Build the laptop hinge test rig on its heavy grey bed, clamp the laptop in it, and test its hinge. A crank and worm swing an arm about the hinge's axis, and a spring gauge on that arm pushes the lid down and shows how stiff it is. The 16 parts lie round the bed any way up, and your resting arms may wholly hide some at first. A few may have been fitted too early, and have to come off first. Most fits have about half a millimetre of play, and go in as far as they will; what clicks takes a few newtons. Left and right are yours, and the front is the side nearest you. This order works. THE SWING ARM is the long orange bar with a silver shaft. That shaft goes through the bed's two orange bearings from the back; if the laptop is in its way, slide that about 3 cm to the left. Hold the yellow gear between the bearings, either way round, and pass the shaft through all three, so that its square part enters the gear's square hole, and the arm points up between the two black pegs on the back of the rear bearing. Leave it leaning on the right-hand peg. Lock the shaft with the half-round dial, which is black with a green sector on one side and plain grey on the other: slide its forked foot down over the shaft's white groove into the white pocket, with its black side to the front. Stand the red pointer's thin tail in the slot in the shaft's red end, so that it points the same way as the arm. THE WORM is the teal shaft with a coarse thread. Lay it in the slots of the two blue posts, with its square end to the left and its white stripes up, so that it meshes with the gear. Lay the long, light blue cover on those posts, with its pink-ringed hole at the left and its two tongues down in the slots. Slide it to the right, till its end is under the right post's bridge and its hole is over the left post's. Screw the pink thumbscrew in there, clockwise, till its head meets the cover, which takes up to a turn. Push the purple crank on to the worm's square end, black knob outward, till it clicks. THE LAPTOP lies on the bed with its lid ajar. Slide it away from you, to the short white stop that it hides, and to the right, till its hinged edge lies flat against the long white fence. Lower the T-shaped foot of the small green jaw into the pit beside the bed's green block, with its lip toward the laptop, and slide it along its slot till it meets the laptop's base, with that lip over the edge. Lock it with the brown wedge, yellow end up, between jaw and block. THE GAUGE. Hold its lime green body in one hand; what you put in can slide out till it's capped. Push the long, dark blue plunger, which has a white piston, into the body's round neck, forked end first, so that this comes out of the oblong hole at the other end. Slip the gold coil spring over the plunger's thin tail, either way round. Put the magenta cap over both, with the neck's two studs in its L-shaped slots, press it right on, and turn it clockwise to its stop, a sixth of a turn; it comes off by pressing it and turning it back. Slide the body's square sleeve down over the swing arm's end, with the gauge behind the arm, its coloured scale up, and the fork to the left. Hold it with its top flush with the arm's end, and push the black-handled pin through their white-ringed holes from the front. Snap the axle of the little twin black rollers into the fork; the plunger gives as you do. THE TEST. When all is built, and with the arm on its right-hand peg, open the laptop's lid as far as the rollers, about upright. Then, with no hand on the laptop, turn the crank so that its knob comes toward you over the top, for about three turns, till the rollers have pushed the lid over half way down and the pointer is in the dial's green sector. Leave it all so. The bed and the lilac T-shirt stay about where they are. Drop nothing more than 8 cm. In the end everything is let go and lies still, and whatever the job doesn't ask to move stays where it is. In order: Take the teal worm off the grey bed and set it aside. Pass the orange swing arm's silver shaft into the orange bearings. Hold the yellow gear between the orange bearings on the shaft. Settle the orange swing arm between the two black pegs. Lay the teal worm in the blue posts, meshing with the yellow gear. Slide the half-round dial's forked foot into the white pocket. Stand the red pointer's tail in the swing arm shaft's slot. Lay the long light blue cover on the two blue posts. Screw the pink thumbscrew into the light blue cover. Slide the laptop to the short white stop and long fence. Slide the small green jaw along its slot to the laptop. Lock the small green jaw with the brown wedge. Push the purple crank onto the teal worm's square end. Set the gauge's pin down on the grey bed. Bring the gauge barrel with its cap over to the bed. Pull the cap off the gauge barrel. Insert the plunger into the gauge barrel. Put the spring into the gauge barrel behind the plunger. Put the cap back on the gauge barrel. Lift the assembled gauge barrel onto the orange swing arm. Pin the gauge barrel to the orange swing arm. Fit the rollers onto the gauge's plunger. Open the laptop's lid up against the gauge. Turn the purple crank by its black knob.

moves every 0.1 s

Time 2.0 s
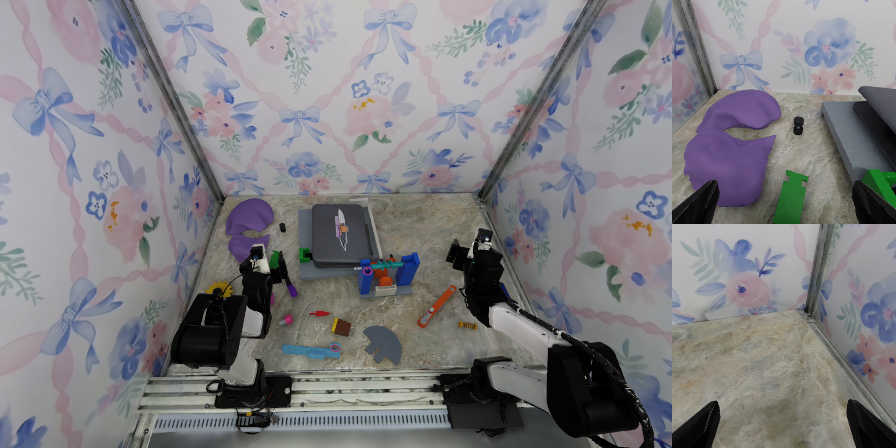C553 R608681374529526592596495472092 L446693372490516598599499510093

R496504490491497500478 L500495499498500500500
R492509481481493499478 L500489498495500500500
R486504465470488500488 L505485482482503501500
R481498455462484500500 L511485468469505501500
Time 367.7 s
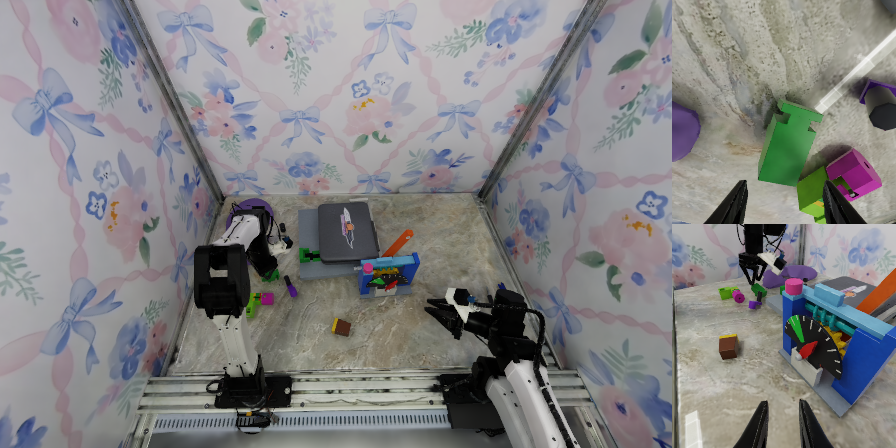C553 R566687326415525546548501588023 L442711364497600491570495428053

L502484502504450489500
L502485502503447489500
L503485502501446489500
L504485502500445488500
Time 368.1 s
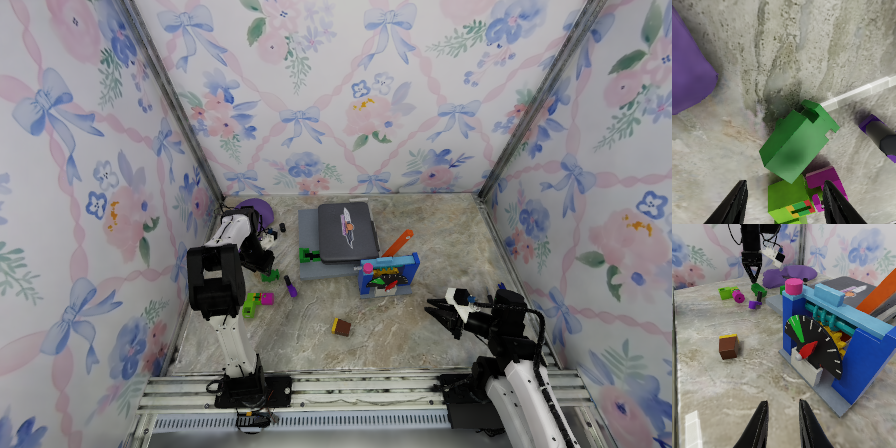C553 R566687326415525546548501588023 L441710364508599492595489470053

L504486501498444487500
L503486501497443487500
L503486500495442486500
L504486500494442486500
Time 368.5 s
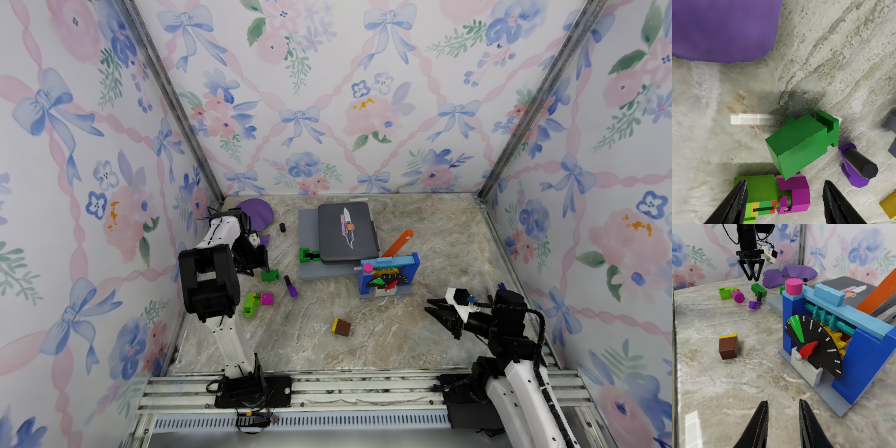C553 R566687326415525546548501588023 L439709364522598495595480524053

L503486502493443485500
L503486503492443485500
L503487505491443484500
L503487505490444484500
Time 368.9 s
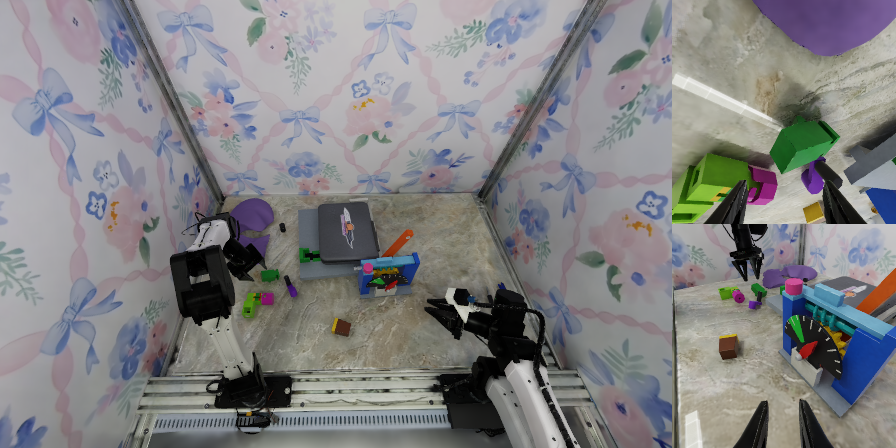C553 R566687326415525546548501588023 L438709362534594499566477572053

L503486505489444483500
L502485506488445482500
L501485506487446482500
L501485506487449482500
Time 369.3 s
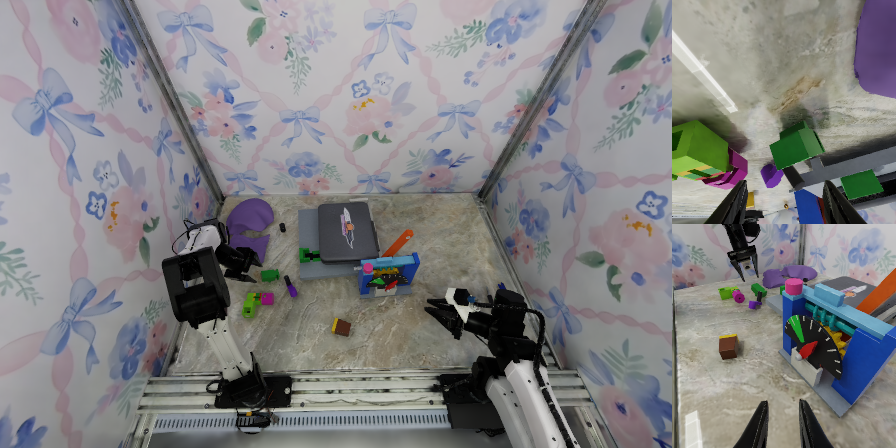C553 R566687326415525546548501588023 L437709362545589507517484597053

L501486505487452482500
L502486505489459483500
L502486505491465484500
L503486505494474487500
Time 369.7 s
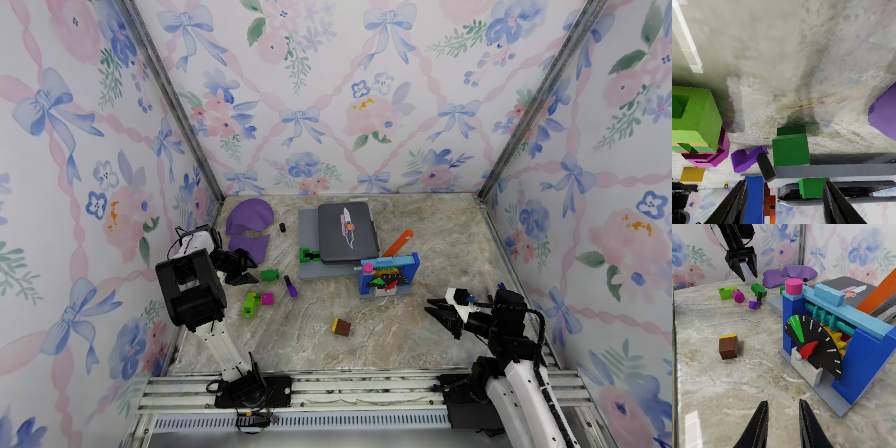C553 R566687326415525546548501588023 L436709361553584514478498597053

L503486505496481490500
L503486505499488493500
L503487504501492495500
L503487503503495496500
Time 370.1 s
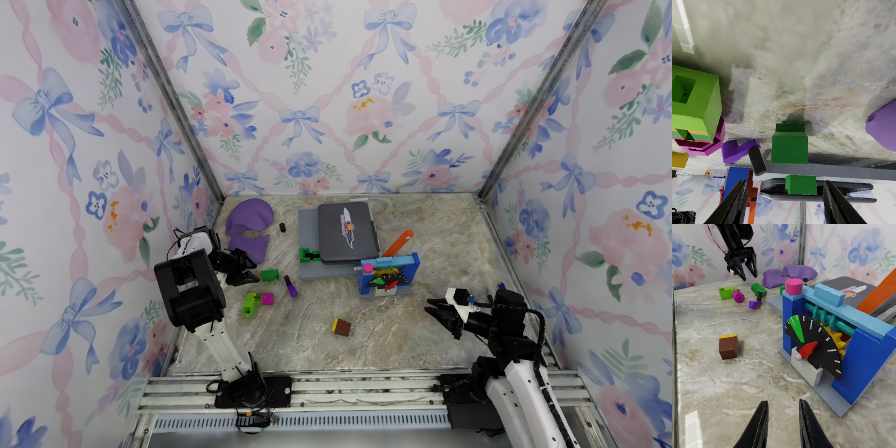C553 R566687326415525546548501588023 L436709362555582516467504594053

L503488503504496497500
L503488503504497497500
L503488503504497497500
L502489503503498497500
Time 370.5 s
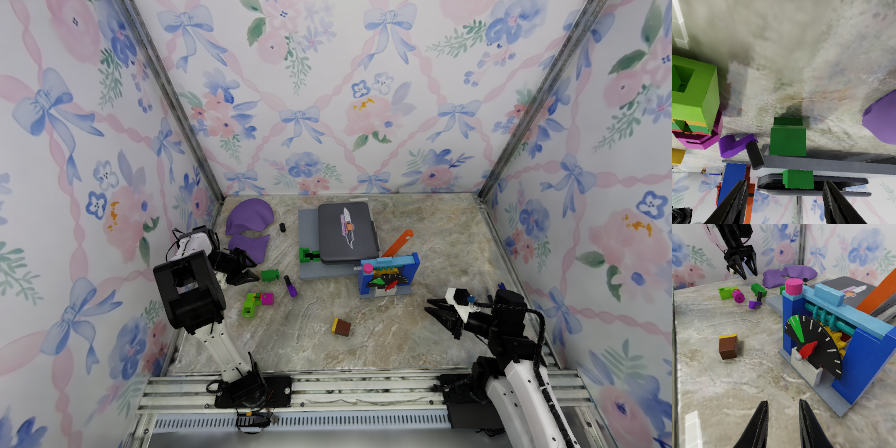C553 R566687326415525546548501588023 L436707362555581519465502594053

L502493502502498498500
L501498500
hold
hold
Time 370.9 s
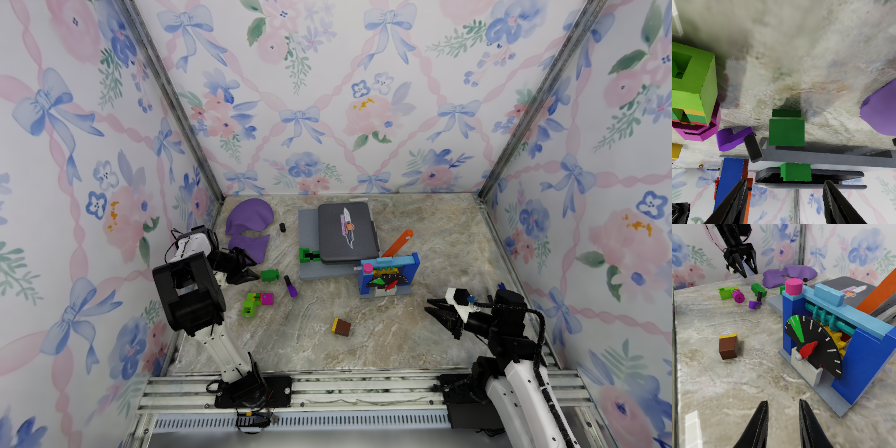C553 R566687326415525546548501588023 L437706362557580520464502593053

hold
hold
L503505501
L506511502
L508517502
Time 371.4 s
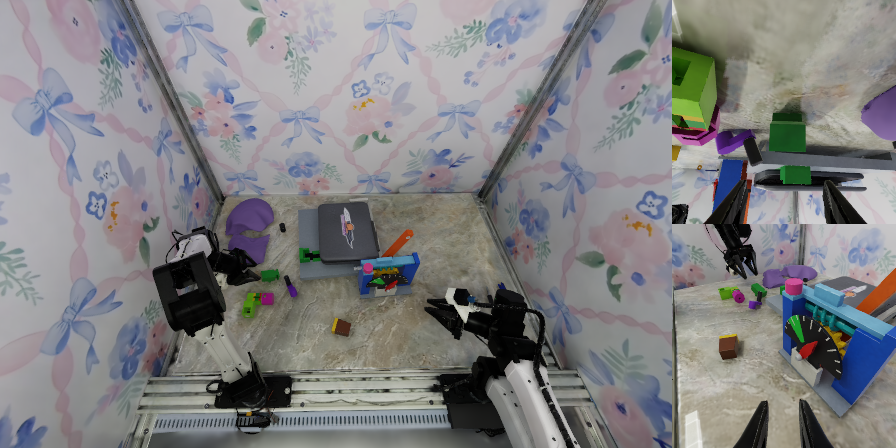C553 R566687326415525546548501588023 L437707362556580521463502593053

L508520504
L509520505
L507517505
L505516505
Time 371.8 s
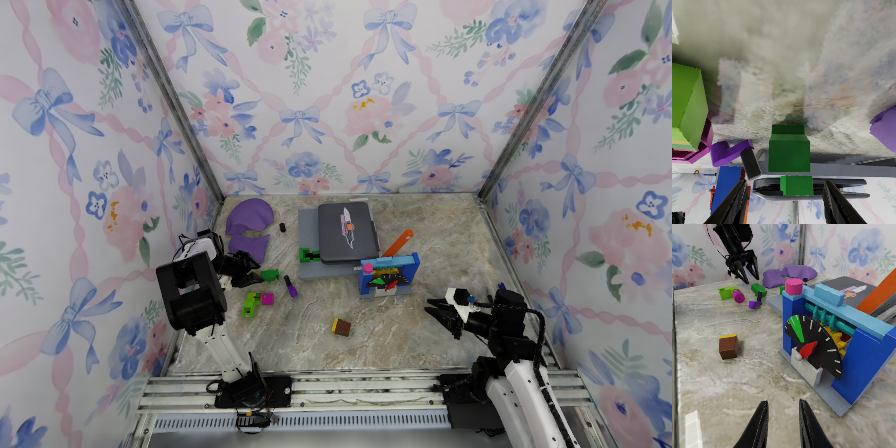C553 R566687326415525546548501588023 L439711363556580522463500593053

L505517504
L506518503
L507519501
L506518501
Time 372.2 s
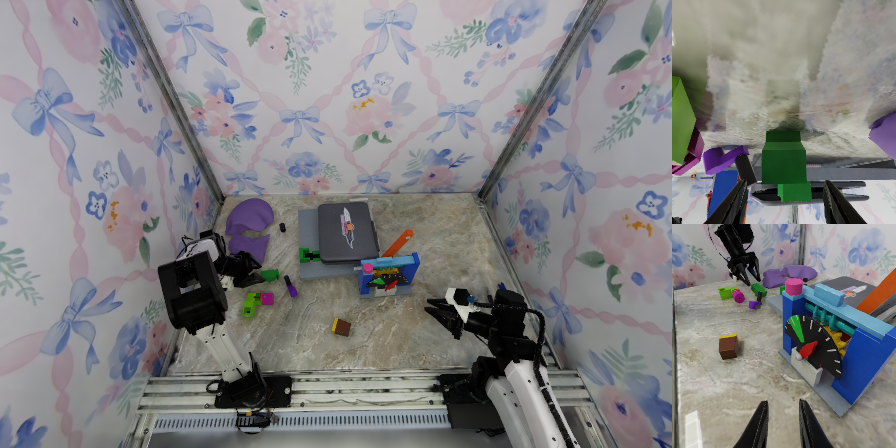C553 R566687326415525546548501588023 L439713364555580523462499593053

L506518500
L506518501
L506516500497501500500
L505514500497501500500
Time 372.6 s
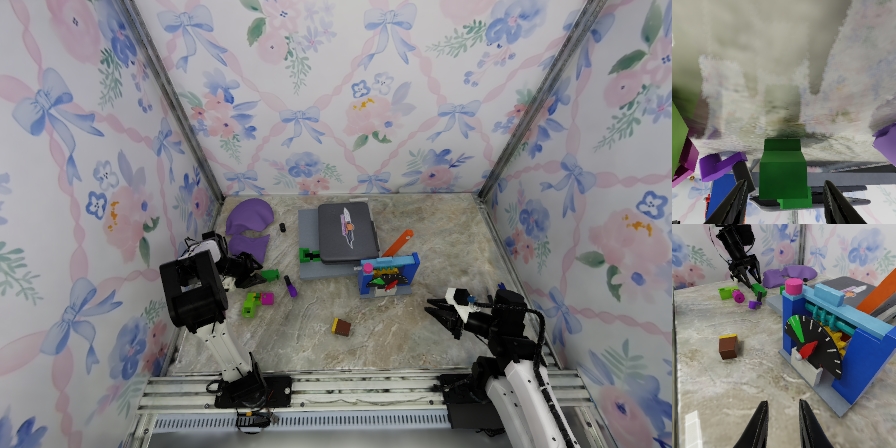C553 R566687326415525546548501588023 L440715364555580523462499593053

L504512499497501500500
L503512499497501500500
L503512498497501500500
L502510498497501500500
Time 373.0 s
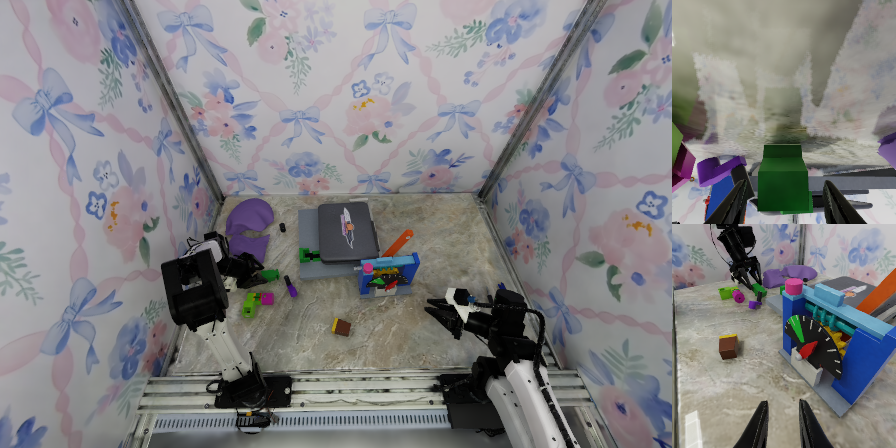C553 R566687326415525546548501588023 L441716364556580522463500593053

L501507498
L500503499
hold
hold
hold
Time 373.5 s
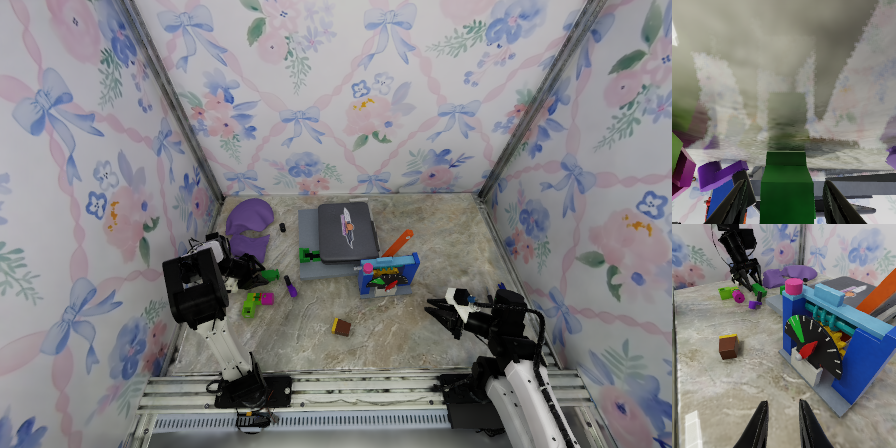C553 R566687326415525546548501588023 L441717364556580521463501593053

L499501499500500500464
L499500499500500500464
L499500500500500500480
L499500499500500500488
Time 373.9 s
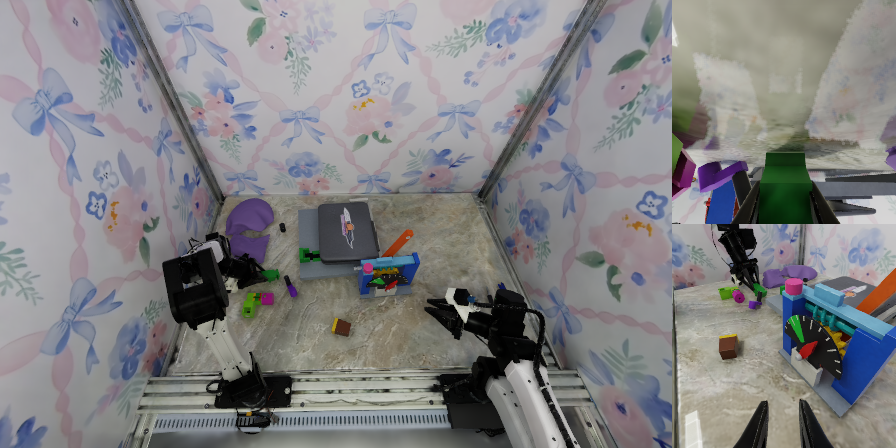C553 R566687326415525546548501588023 L441718364556580521463501593030

L499500499500500500488
L499500499500500500488
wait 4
R489500504496497497500 L501492499
R478501509493494495500 L501483498499501500490
R460501516489494490500 L505472500507511503490
R452498525488497486500 L508461505516521507490
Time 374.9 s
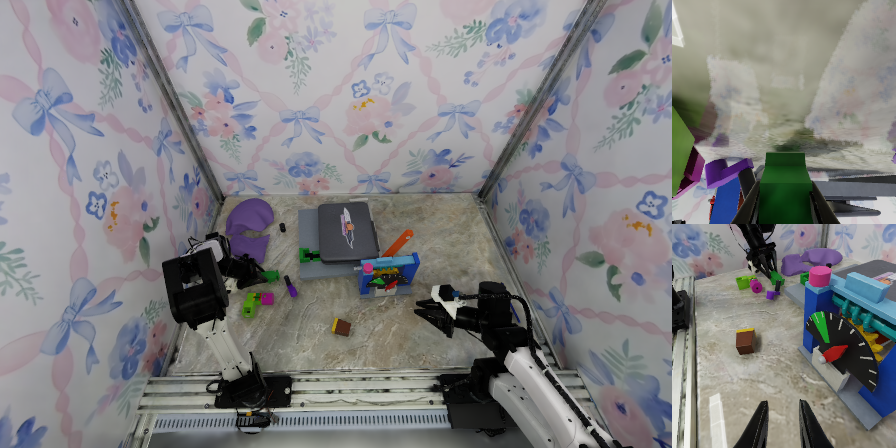C553 R556689325412536531536509593023 L442716363556581519467501594030

R442494532491505484500 L512457510527530511490
R438492539494512484500 L516457512532535513490
R435492541499521486500 L517462512534538514490
R435490544502527489500 L516466512534539515490
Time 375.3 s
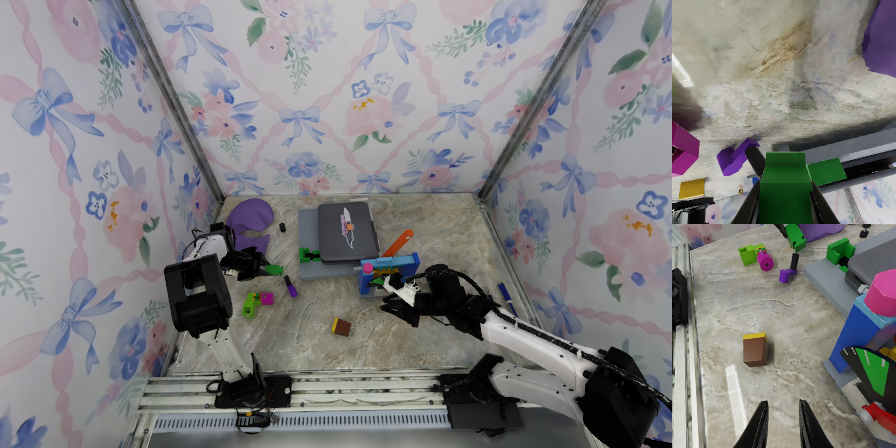C553 R534692329421557522535512593023 L447707365553582521500475597030

R434487543506532494500 L516467514537541516490
R433483544509536498500 L516464516539543516490
R434482541511537502500 L516462518541545517490
R436481539512538505500 L517462520542546518490
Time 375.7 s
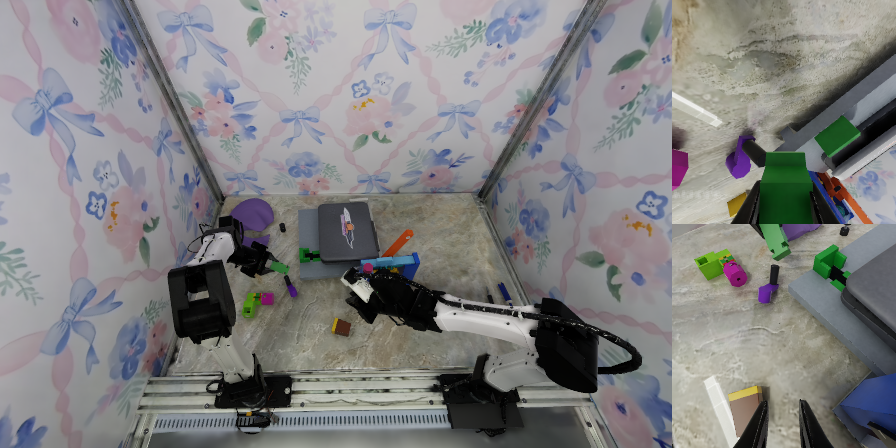C553 R510693335435564541556503583023 L453702367552582523542452577030

R446480535513535508500 L517463520542546518490
R454480531513532510500 L518463521543547518490
R469480525511526510500 L518464522542548518490
R477481521509521510500 L519464522541549518490
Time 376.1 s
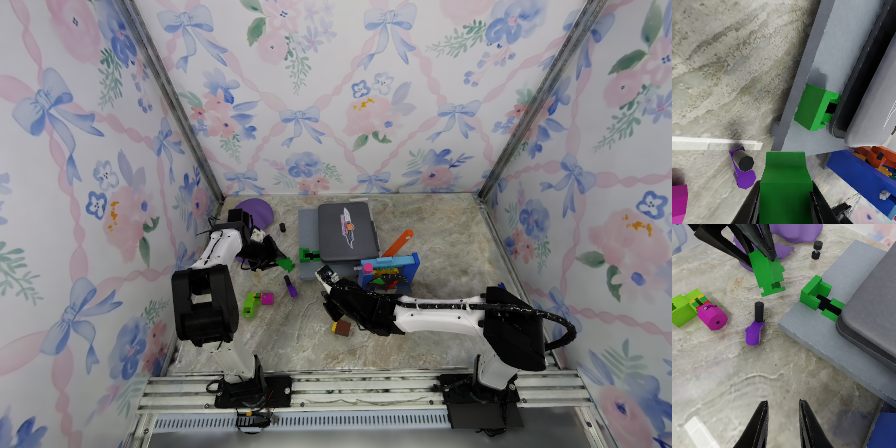C553 R494693340445558560573498569023 L459697370551582525575443533030

R488481516507515509500 L520465522540551517490
R494483512506511507500 L521469520538551517490
R497484509505508506500 L522474518535552516490
R496485507504506506500 L522482516532553516490
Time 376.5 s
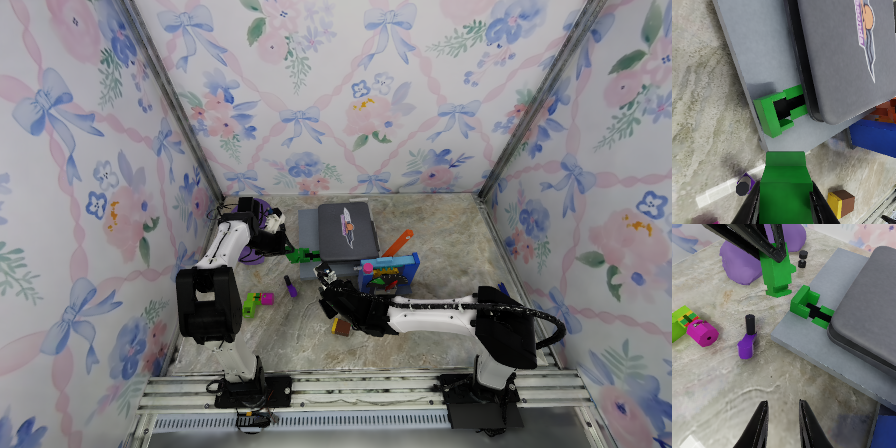C553 R493692342449556565578498563023 L466690374551582525586454476030

R495486506504505506500 L523488515528554515490
R494486505504504505500 L523490514526555514490
R495488504503503505500 L524490513525556513490
R497492503502502503500 L524490512525556511490
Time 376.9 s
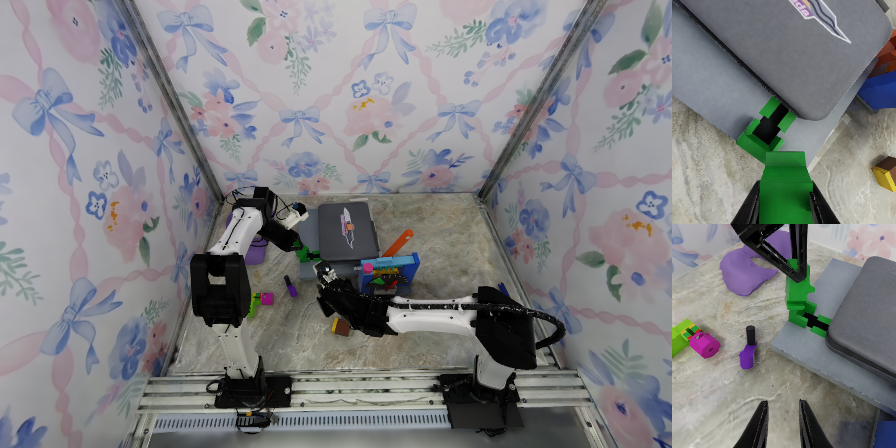C553 R492689343448552568580499561023 L474689378551585515564474428030

R499497502 L523491512524554509490
L522492514523551507490
L514501511518541505490
L507509507514532504490
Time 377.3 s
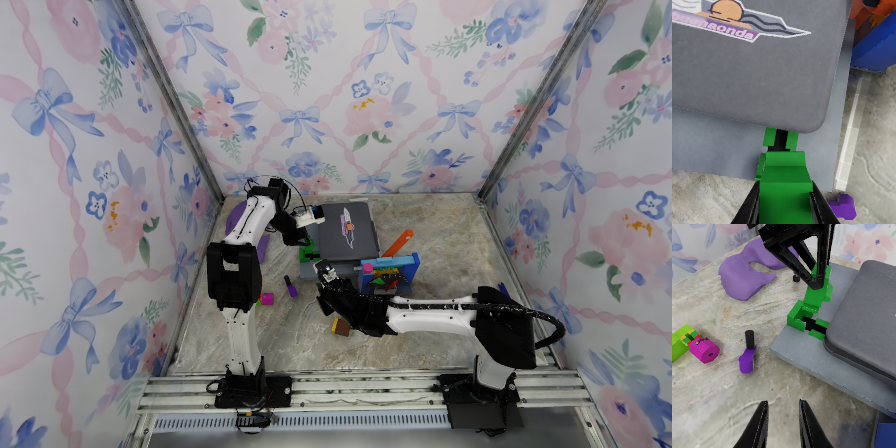C553 R492689343449551569580500560023 L480691382550586506526492404030

L498512503509520502490
L494510504507512501490
L496504504506506499490
L499501505505504499490
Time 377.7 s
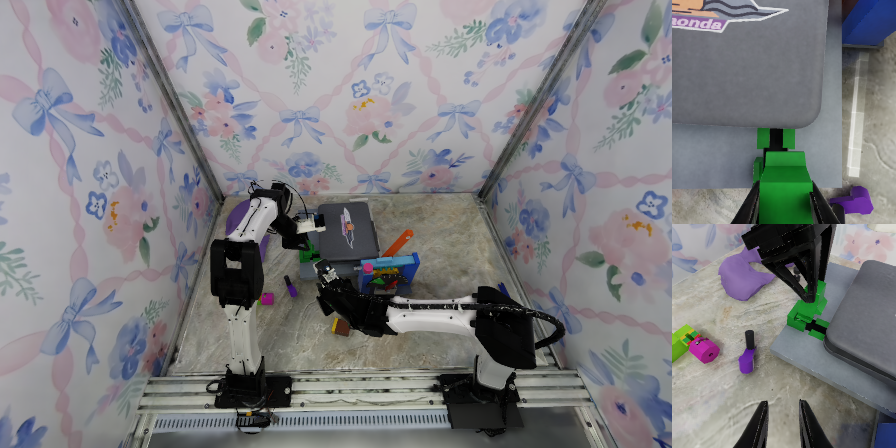C553 R492689343449551569580500560023 L479695381549587502513494401030

L499497508506502499490
L500494509506501499490
L500494509505501499490
L500494508505501499490
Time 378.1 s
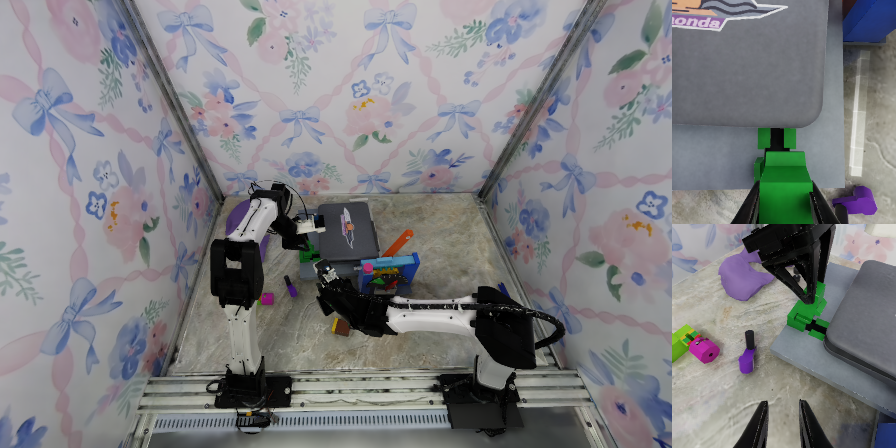C553 R492689343449551569580500560023 L479696381549587502512496401030

L500494507504501499490
L500494506504500499490
L500494505503500499490
L501495504
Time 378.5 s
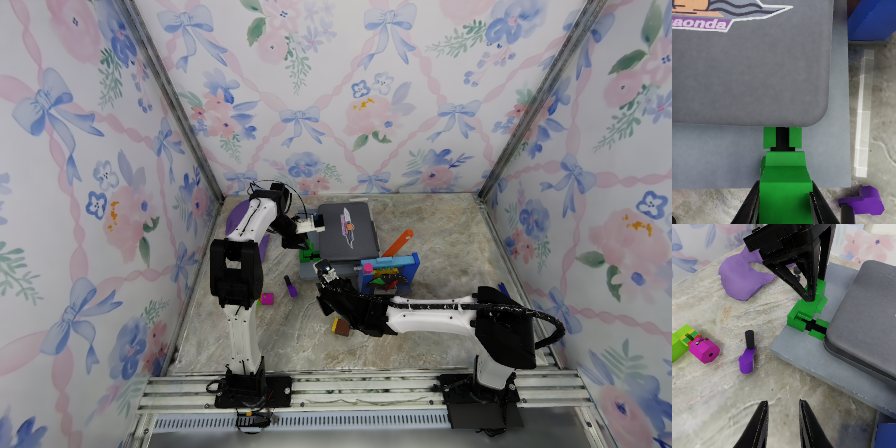C553 R492689343449551569580500560023 L479695382549587504512498401030

L501495502
L501495501
L501496500
L501497500
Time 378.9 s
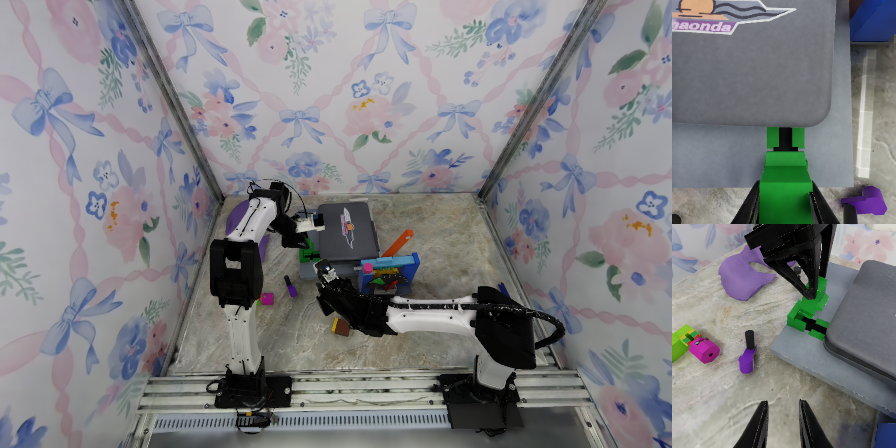C553 R492689343449551569580500560023 L479695383549587505512499401030

L501497499
L501498499
L501498499
L501498499
L501498499
L501498499
L501498499
L501498499
L501498499
L501498499
L501498499
L501500498502501498490
L501502497505501496490
L500505497504501497490
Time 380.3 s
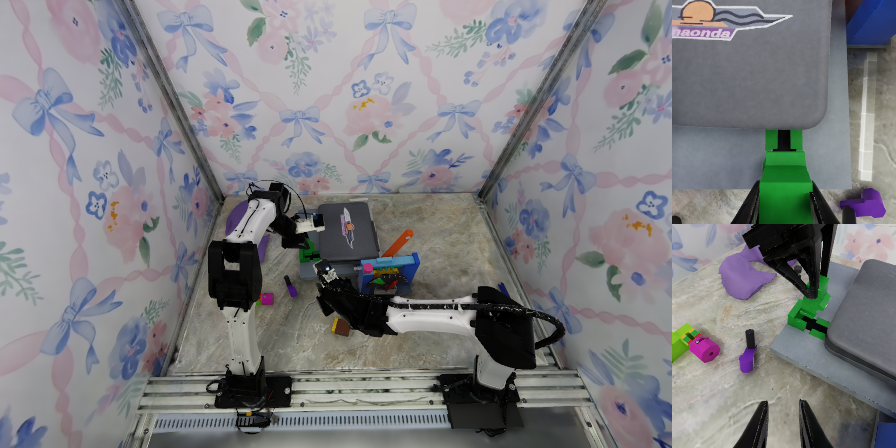C553 R492689343449551569580500560023 L479694382551586506512500401030

L499508500504501498490
L500507504503501498490
L500507503
L499505502
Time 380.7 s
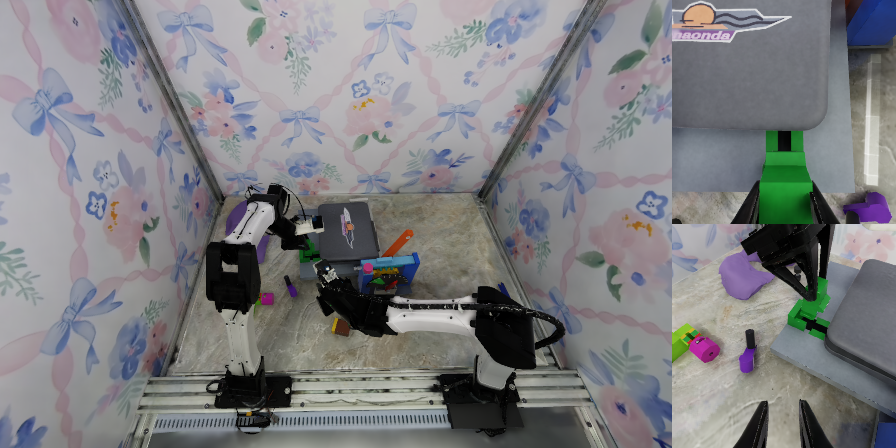C553 R492689343449551569580500560023 L479695382552585508511503401030

L499505501
L499505500
L499505500
L499505500
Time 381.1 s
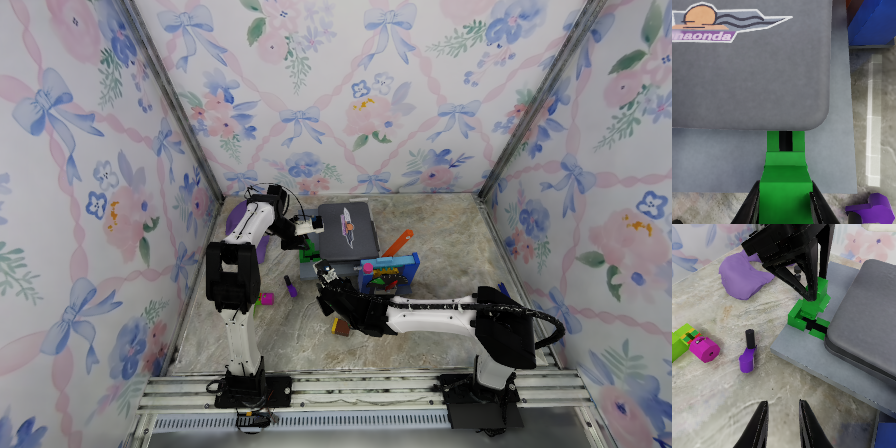C553 R492689343449551569580500560023 L479695382553585509511503401030

L499504500
L500503500
L500503500
L500502500
hold
L500502499
L500502500
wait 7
L500504500
L500507500
L500507500
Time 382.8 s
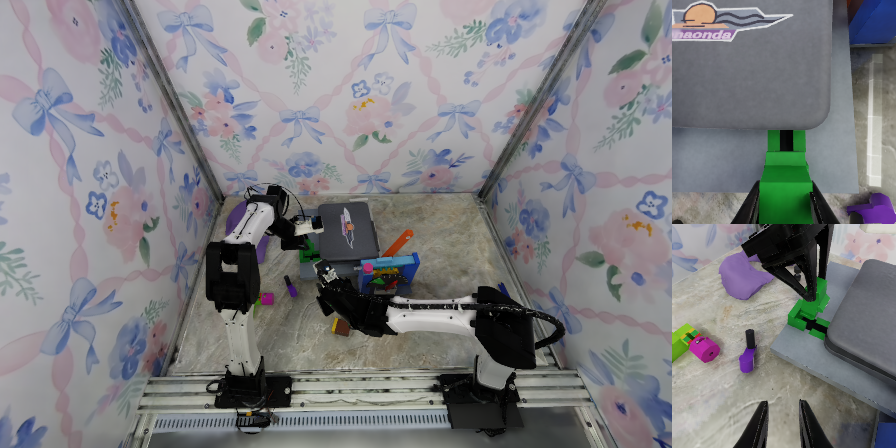C553 R492689343449551569580500560023 L479696382553585509511504401030

L500510500
L500512500
L500514500
L500515501
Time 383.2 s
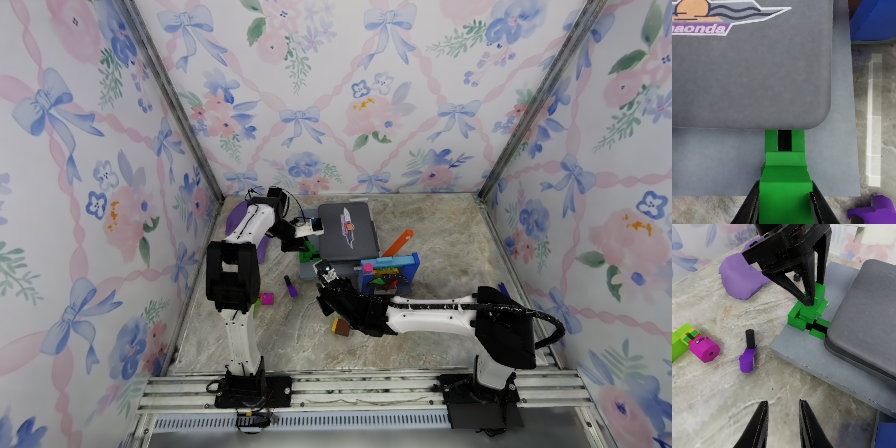C553 R492689343449551569580500560023 L479698382553585509511503401030

L500511502
L500511501
L500511501
L500513501
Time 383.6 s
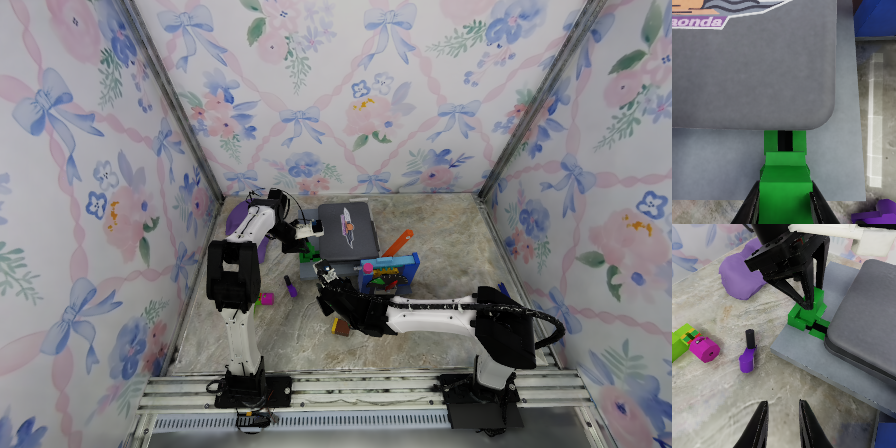C553 R492689343449551569580500560023 L479700382553585509511503401030

L500514501
L500514501
L500514501
L500513500
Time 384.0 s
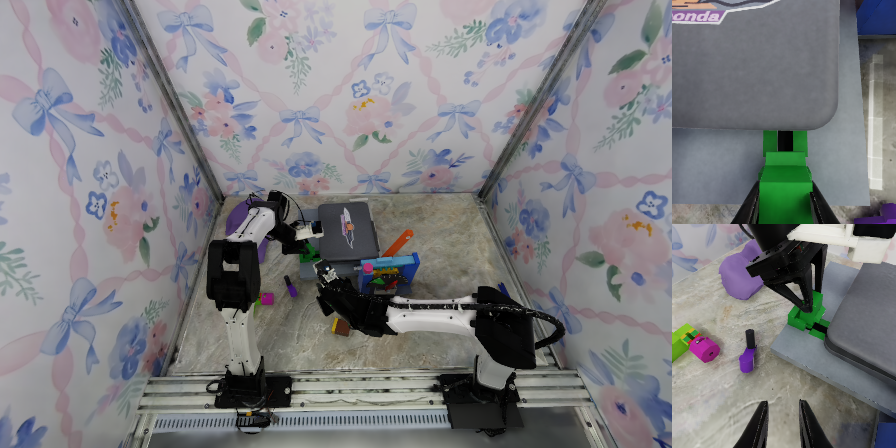C553 R492689343449551569580500560023 L479702382554584509511503401030

L500500500500500500490
L500500500
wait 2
L500498501
L500496501
L500494501
L500493501
L500493501
L500494501
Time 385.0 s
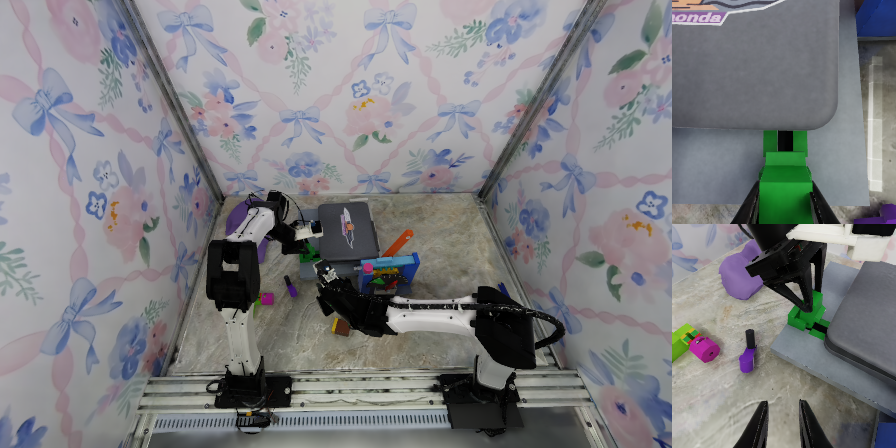C553 R492689343449551569580500560023 L479701382554584509511503401030

L500495501
L499495501
L499496501
L499496501
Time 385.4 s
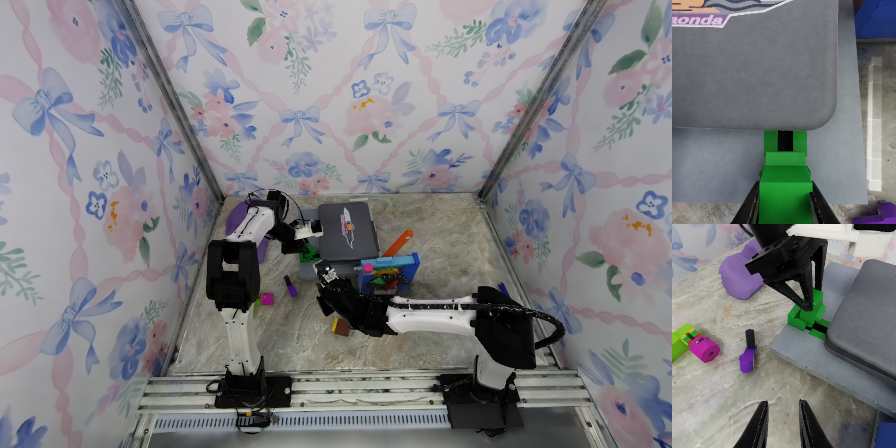C553 R492689343449551569580500560023 L479701382554584509511503401030

L499498501
L499498501
L499498501
L499498501
L500498501
L500498501
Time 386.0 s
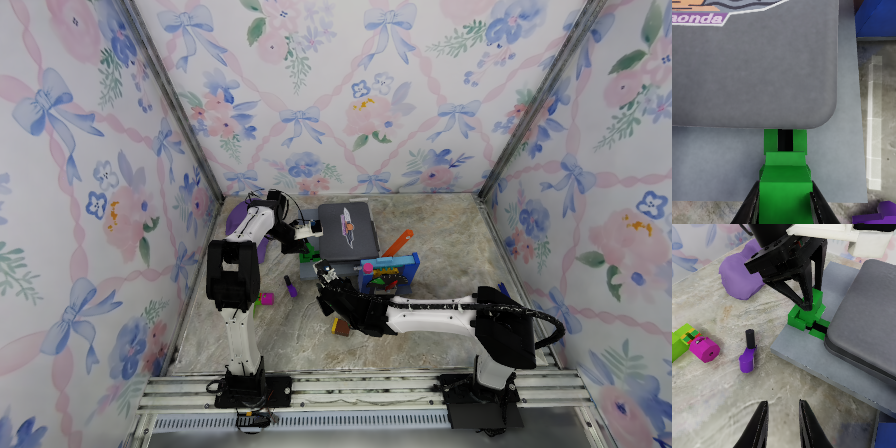C553 R492689343449551569580500560023 L478701382554584509512503401030

L500498501
L500498501
L500498501
L500498501
L500498501
L500498501
L500498501
L500498501
L500498501
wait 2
L501501500
L502503500500501500490
L502503500
L502503500
L501503500
L501503500
L501503500
L501503500
L500503500
L500503500
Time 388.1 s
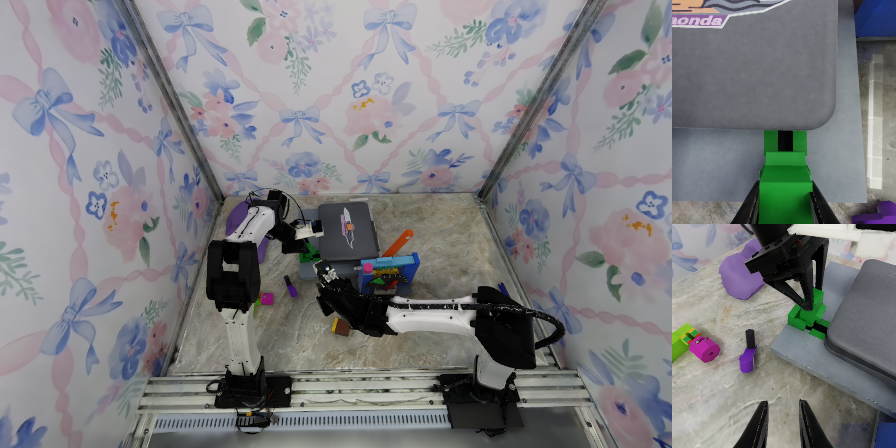C553 R492689343449551569580500560023 L479700382553584509511503401030

L500503500
L500503500
L500503500
L500503500
L500503500
L500503500
L500502500
L500503500
L500503500
L500502500
L500502500
L500502500
L500502500
L500502500
L500502500
L500502500
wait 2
L498500500
L497500501
L497500501
